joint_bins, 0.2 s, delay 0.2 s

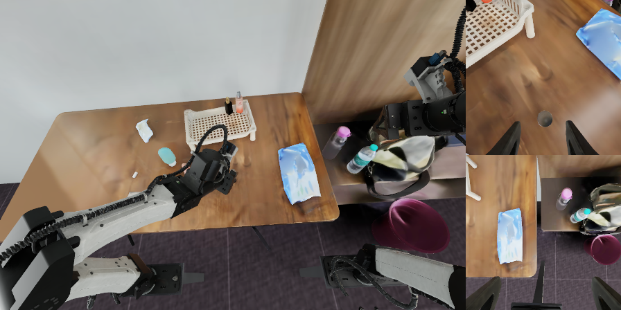R joints -12 76 98 -84 -6 -11, 272 -352 321, 48 1 -88, 0 -100 -1, 94. L joints -44 87 44 -2 -6 -6, 299 48 103, 58 -41 -70, -58 -82 1, 46. Camera 0 1 700, 51 5 -86, -4 -100 -8

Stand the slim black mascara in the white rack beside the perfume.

128 128 128 128 128 128 255 128 134 123 139 128 128 125
